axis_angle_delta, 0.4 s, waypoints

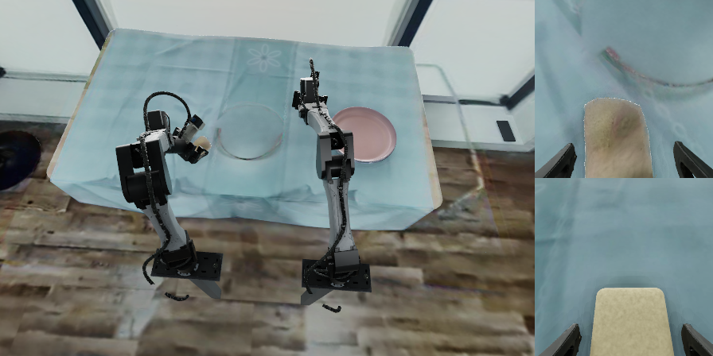R 674 -142 26, 79 -11 -61, -14 -99 0, 85. L 410 263 37, 50 -42 -76, -64 -77 1, 86. Camera -187 -8 986, 46 1 -89, 7 -100 2

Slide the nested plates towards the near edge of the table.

right position: -0.9 0.0 2.3; rotation: 0.16 0.87 0.46 0.6; gripper: 8.5
left position: 1.2 0.0 -3.2; rotation: 0.64 -0.27 0.72 2.1; gripper: 8.6
